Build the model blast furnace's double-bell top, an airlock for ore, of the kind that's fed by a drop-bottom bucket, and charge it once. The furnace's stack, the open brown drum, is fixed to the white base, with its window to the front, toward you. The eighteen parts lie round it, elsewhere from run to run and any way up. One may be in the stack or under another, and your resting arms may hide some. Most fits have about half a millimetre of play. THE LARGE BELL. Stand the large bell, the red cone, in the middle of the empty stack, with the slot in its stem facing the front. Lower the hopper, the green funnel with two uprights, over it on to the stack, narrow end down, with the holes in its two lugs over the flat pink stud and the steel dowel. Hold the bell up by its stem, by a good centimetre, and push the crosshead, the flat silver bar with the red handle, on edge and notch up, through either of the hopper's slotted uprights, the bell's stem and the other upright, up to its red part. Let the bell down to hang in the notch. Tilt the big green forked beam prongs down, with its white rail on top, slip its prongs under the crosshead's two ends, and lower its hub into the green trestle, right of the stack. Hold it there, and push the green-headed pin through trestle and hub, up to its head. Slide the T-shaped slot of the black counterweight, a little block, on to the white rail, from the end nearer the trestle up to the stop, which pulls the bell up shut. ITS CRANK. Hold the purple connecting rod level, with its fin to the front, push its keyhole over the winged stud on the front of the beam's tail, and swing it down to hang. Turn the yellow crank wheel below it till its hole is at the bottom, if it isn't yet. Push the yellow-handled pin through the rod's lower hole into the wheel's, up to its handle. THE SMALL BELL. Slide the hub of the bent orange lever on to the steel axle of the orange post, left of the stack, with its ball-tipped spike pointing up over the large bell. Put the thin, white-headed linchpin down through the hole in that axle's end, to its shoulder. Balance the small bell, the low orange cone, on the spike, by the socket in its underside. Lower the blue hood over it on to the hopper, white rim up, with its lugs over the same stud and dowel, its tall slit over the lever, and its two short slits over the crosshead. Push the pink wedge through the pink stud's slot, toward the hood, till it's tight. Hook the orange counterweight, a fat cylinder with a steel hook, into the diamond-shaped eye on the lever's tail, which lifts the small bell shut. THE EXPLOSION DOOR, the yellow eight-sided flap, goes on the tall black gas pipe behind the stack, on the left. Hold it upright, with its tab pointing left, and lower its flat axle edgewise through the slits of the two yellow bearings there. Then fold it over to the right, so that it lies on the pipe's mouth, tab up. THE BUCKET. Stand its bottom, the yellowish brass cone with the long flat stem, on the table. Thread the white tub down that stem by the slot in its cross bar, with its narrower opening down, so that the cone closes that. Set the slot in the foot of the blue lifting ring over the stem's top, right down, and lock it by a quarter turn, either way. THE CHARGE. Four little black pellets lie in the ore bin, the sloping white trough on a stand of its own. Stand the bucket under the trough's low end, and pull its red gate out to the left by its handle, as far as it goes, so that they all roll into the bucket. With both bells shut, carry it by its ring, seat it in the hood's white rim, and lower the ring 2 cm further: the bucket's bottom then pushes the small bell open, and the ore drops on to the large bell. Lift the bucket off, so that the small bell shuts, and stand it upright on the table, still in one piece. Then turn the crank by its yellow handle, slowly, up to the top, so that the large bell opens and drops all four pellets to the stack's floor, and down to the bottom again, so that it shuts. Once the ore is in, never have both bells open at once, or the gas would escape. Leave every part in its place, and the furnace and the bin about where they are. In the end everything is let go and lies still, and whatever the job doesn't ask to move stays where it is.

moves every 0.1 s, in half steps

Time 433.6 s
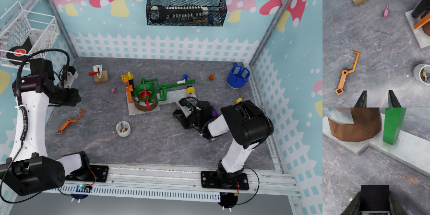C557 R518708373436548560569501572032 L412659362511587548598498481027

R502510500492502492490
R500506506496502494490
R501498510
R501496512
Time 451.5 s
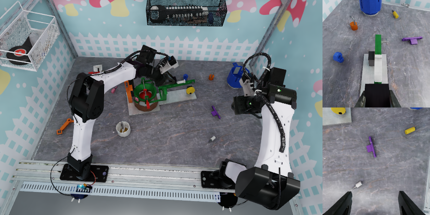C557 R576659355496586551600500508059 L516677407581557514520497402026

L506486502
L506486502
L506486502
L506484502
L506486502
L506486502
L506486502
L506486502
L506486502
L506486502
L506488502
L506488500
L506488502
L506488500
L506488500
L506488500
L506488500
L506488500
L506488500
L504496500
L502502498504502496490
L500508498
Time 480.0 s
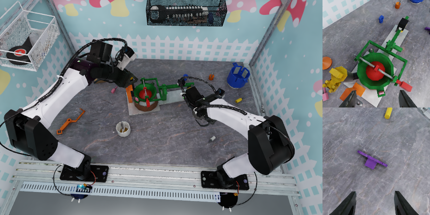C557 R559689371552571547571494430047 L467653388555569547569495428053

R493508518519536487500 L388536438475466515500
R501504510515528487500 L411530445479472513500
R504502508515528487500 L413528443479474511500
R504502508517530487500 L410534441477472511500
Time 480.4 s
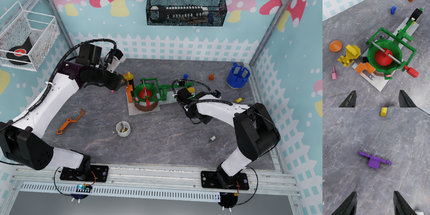C557 R557693373560568542561496420046 L456653384546573551577495437053

R497510512515532485500 L392540436475468513500
R500506506511526485500 L417534443477474511500
R504506504513526485500 L418534439479476511500
R506508506513530483500 L414536437477474511500
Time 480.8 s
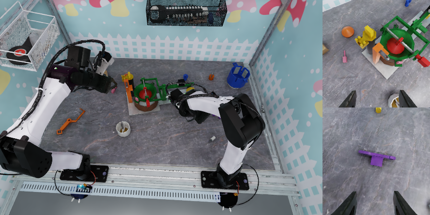C557 R555697376566566536549499413046 L445654380538576553585495447053

R505514510513530481500 L404538433475470511500
R515520509511528481500 L402534429477470513500
R524518507511522483500 L404538425475472513500
R528506504509516483500 L422538430477478511500
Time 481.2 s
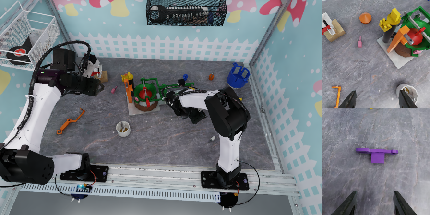C557 R555703378572563530537501407046 L431654375527579555592496461053

R533504508505510484500 L428538432476478509500
R537502512505506486500 L436538434476482509500
R537500510503504486500 L442536437476482507500
R530500506501500486500 L448534439478486507500
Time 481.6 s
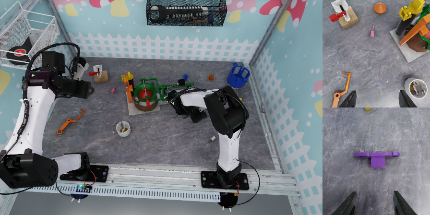C557 R557704380573562529533505406046 L421655372519582554596498470053

R528500500499498484500 L459532440480488505500
R526500497497498484500 L463530442480488505500
R526498497495498482500 L473530445482492503500
R526496495495498482500 L477530447482492503500
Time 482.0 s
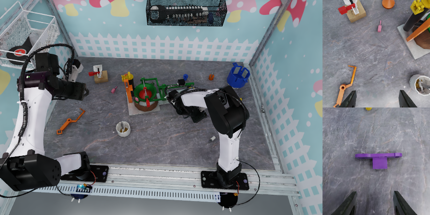C557 R558705380572562529533506406046 L416656369515583554597499475053

R524496493495498482500 L479530449482492503500
R524496493495498482500 L479528449482492503500
R524496493495498482500 L479528449482492501500
R524496493493498482500 L481528451482492501500
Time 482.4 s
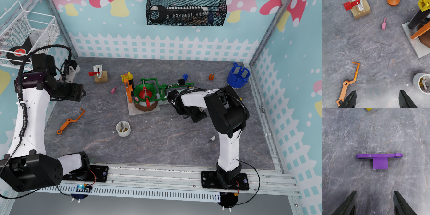C557 R558704381572562530533507406046 L413656368512584553598500478053

R524496493493498482500 L485526453482494501500
R524496491493498482500 L493526454484496501500
R524496491493498482500 L495524456484496501500
R524496491495498482500 L496524458486496499500
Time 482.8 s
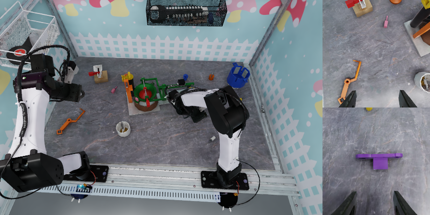C557 R558705381572562530533506406046 L412657368511584553598500479053

R524496491493498482500 L496524458486496499500
R524496491493498484500 L498524458486496499500
R524496491493498484500 L500524458486498499500
R524496491495498484500 L500524458486498499500
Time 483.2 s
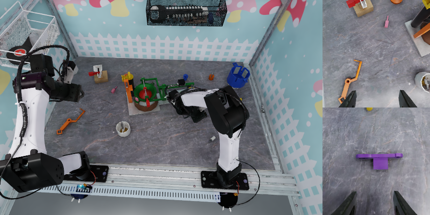C557 R558705381572562530533506406046 L412657367511584553598500479053

R524496491495500484500 L500524458486498499500
R524496491495500484500 L500524458486496499500
R524494493495500484500 L500524458486496499500
R524494491495500484500 L500520464486496499500
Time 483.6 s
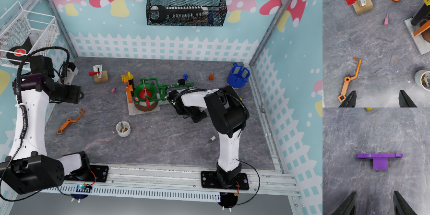C557 R558705381572562530533506406046 L412657366511585552598500479053

R524494491495500484500 L500518470488496499500
R524496491495498484500 L498518472488498499500
R524494491493498482500 L498518472488496499500
R524494491493498484500 L498518472488496499500
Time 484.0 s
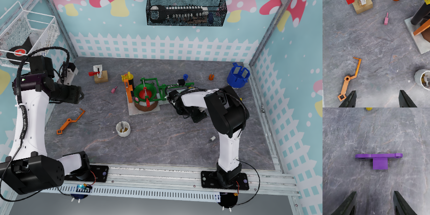C557 R558705381572562530533506406046 L412657366511585552598500479053

R524494493495500484500 L501518474488498499500
R524494493495500484500 L501518474488498499500
R522494493495500484500 L501518474488498499500
R522494491495498484500 L499518474488496499500
R522494491495498484500 L501518474488498499500
R522494493495498484500 L499516476490498499500
R522494491495500484500 L499514480492498500500
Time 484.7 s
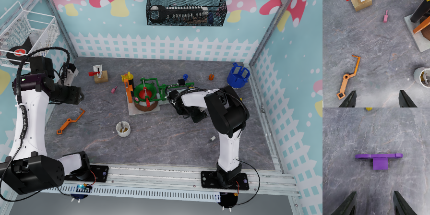C557 R558705381572562530533506406046 L412658365511586550598499479053

R522494491495500484500 L499514482492498500500
R522494491495500482500 L499512482492498500500
R522494491493498482500 L499512482492498498500
R522494491493498482500 L499512482492498498500
R522492491495498484500 L499512482494498498500
R522492491495498484500 L499512484494498500500
R522492491495500484500 L501512484494498500500
R522492491495500484500 L501510484494498500500
R522492491495498484500 L499510484494498498500
R522492491495498484500 L499510484494498498500
R522492491495498484500 L501510484494498498500
R522492491495500484500 L501510484494498498500
R522492491495500484500 L501510484494498498500
R522492491495498484500 L501510484494498498500
R522492491495498484500 L501510484494498498500
R522492491495498484500 L501510484494498498500
R522492491495500484500 L501508486
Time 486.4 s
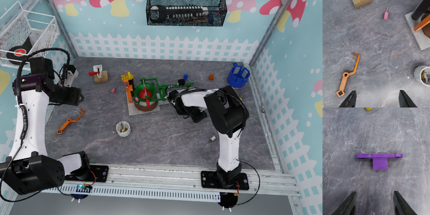C557 R558705381573562530533506406046 L412659363511587548598499480053

R522492491495500484500 L501506490
R522492491495500484500 L500504494
R522492491495498484500 L500502496
R522492491495498484500
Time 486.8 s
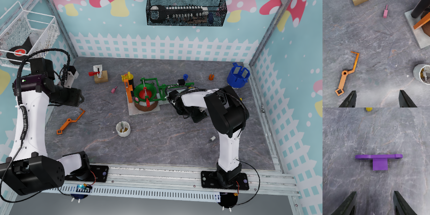C557 R558705381573562530533506406046 L412659363511587547598498480053

R520494491495498484500
R520496491493500486500
R520496491493500486500
R518496491493500486500
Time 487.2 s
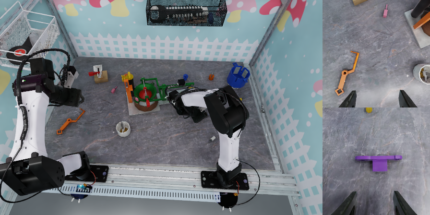C557 R559705381574561530533505406046 L412659362511587547598498480053

R523494489493498482500
R527492488491498478500
R529492488491498478500
R527494486491498480500
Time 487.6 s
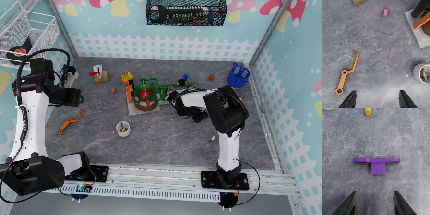C557 R560704380575559529534504406046 L412659362511587547598498480053

R523494489493500482500
R516496491495500488500
R508498494496500494500
R506500496498500498500
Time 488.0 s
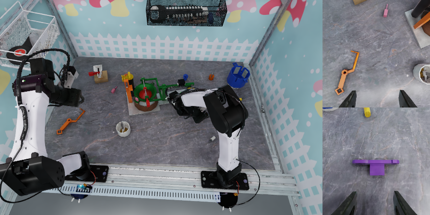C557 R560704380576558529534503406046 L412659362511587547598498480053

R506500496
R506498496
R506498494
R506498494
R506498494
R506498494
R506498494
R506498494
R506498494
R506498494
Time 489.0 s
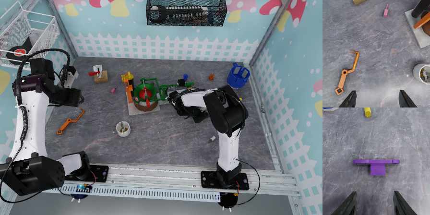C557 R560704380576558529534503406046 L412659362511587547598498480053

R506498494
R506500496
R504500496
R504498498
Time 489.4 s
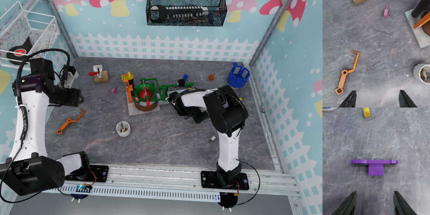C557 R561705380576558528534502406046 L412659362511587547598498480053

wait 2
R518510507
R531518510
R535522516
R527518522506498502500
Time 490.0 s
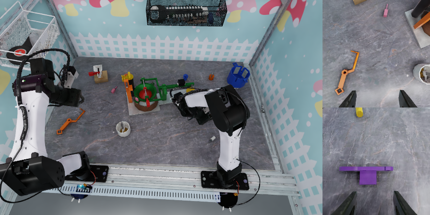C557 R566708379577558525532498405046 L412659362511587547598498480053

R516512527508496502500
R512510527510496501500
R507504526510496499500
R507504522508496500500
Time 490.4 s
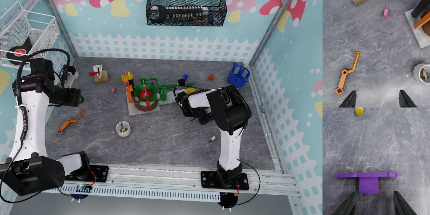C557 R569710381577559526532499405046 L412659362511587547598498480053

R509504522508496500500
R511504519508498498500
R513504519508498498500
R509502520508498498500
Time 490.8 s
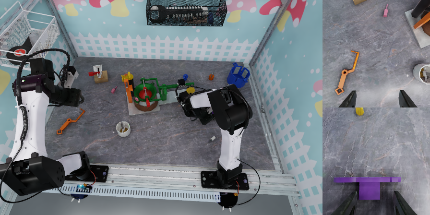C557 R570712381576559526533500406046 L412659362511587547598498480053

R505500516508498498500
R501498516508498498500
R501496514506498498500
R501496512506498498500
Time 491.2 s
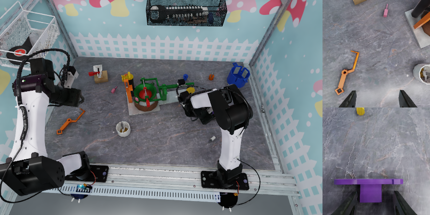C557 R571712382576559527533500406046 L412659362511587547598498480053

R501496512506498496500
R501496512506498498500
R501496510506498498500
R501496510506498498500
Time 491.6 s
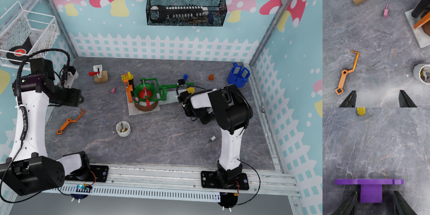C557 R571712382576559527534500406046 L412659362511587547598498480053

R501496510506500498500
R501496510506500498500
R501496510506500498500
R501496510506500498500
R501496510506500498500
R501496510506500498500
R501496510
R500496508
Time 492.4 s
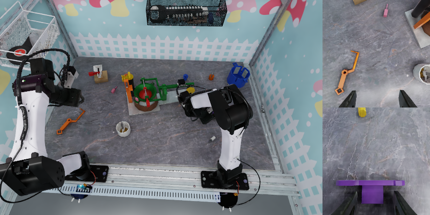C557 R571712383576558528534501406046 L412659362511587547598498480053

R500498506
R500498504
hold
hold
hold
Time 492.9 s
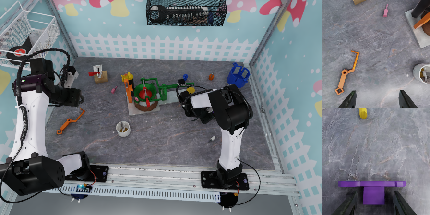C557 R571711383577558529534502406046 L412659362511587547598498480053

R500500502500500500460
R500500502500500500460
R500500502500500500474
R498500502500500500476
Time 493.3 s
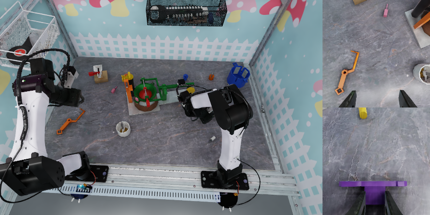C557 R571711383577558529534502406025 L412659362511587547598498480053

R498500502500500500476
R498500502500500500476
hold
hold
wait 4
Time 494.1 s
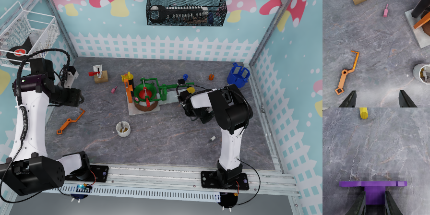C557 R571711384577558529534502406025 L412659362511587547598498480053

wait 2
R500476500 L495460476
R500452500 L491418454
R496426502498488502490 L517408447506498496500
R490404507498476504490 L553424451510500491500
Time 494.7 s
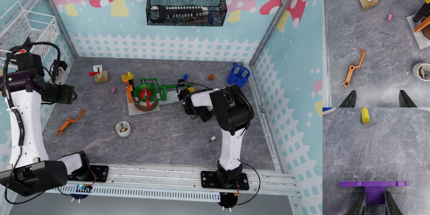C557 R570706384576558530536501407025 L410648358508586551599500484053

R490418505500476504490 L558472459501502488500
R490436503496474504490 L563500476501494486500
R490458499490470503490 L562516496505486486500
R486458499488466505490 L578528506511484483500
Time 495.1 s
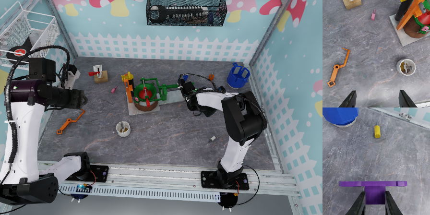C557 R569695385572558538547500412025 L423650353516585551598494479053

R484464501494472508490 L551518511511480487500
R480462507495470510490 L545510521515472487500
R480466505495468510490 L550510529519470485500
R480460507493464510490 L570520528521474483500
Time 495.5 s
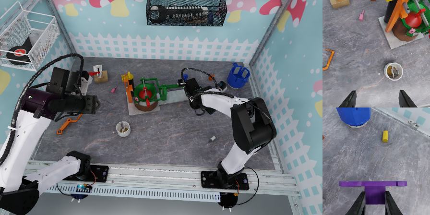C557 R567688386566560546559498419025 L435655352519582554598489482053

R482466507497472510490 L546512527517474485500
R480464509497470510490 L544504532521470485500
R478462509497468512490 L552502533523470483500
R477450513497464514490 L574514528523474483500
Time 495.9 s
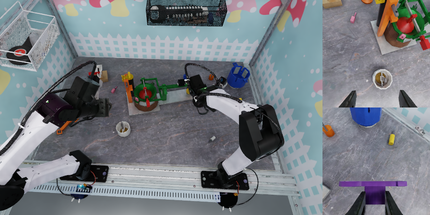C557 R565683386559563551568495427025 L445660353520578560598485487053

R479456513501470514490 L554506527519476485500
R473454516501468514490 L552504531521472483500
R469452518501466514490 L558508531521472481500
R469440522503462514490 L574518526521476481500
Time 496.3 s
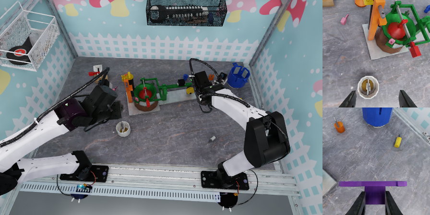C557 R564679386550566555577494437025 L455665354520573565598480493053

R473446520505468514490 L557508523519478483500
R473460518505466514490 L558504525521476481500
R469476516503464514490 L563504524523476481500
R467480518503460516490 L577516522523478481500
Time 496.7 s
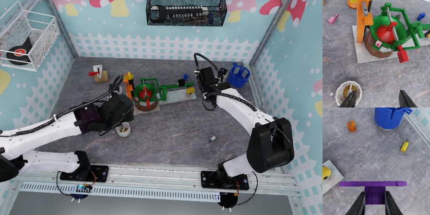C557 R562675387541569559585494448025 L466669356520568571597474498053

R469482518505468514490 L557510521519482483500
R467492518505466516490 L559506521521480481500
R465502518505464516490 L565504522523480479500
R465508518505460516490 L581516517523482481500
